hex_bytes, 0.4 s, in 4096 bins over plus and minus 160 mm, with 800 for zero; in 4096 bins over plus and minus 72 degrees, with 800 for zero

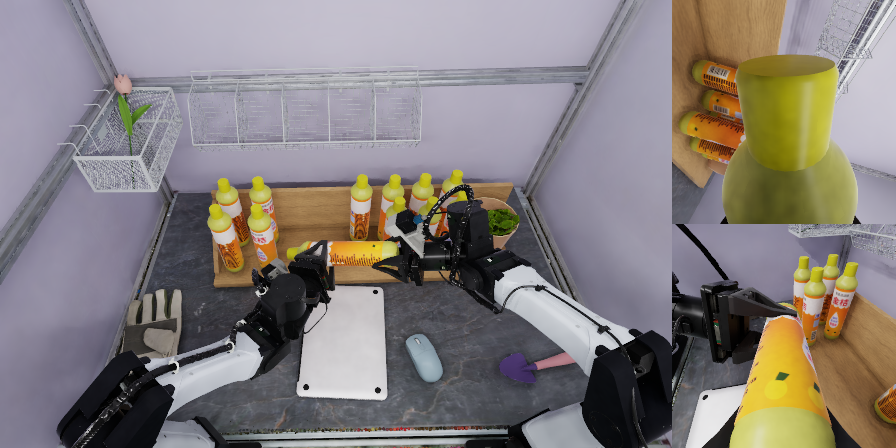R 81 640 442, -93 30 20, 22 4 97, 41. L -24 664 467, 36 10 93, -23 -95 20, 46. Camera 898, 0 77 64, 100 0 0

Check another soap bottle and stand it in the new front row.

82F7FA8088058137EE2FA7E87E98028027FC7F7FF8
